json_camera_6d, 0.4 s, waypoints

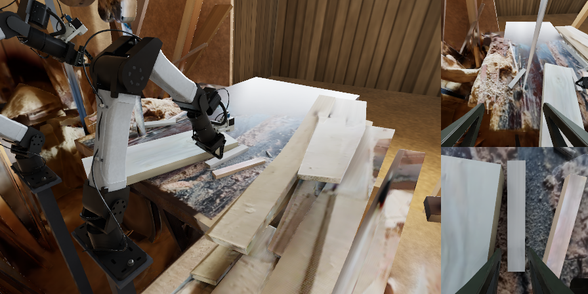R -16 24 885, 30 67 68, 67 36 -65, 43. L -464 -297 891, 55 16 82, 76 30 -57, 92. Camera 485, 0 -88 -48
{"right": {"position": [-0.016, 0.024, 0.885], "rotation": [0.678, -0.652, 0.339, 0.670, 0.358, -0.651], "gripper": 0.043}, "left": {"position": [-0.464, -0.297, 0.891], "rotation": [0.339, -0.939, -0.048, 0.763, 0.305, -0.570], "gripper": 0.092}}

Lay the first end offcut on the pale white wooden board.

{"right": {"position": [-0.012, 0.041, 0.896], "rotation": [0.682, -0.648, 0.338, 0.665, 0.359, -0.655], "gripper": 0.043}, "left": {"position": [-0.464, -0.298, 0.891], "rotation": [0.339, -0.939, -0.048, 0.763, 0.305, -0.570], "gripper": 0.092}}
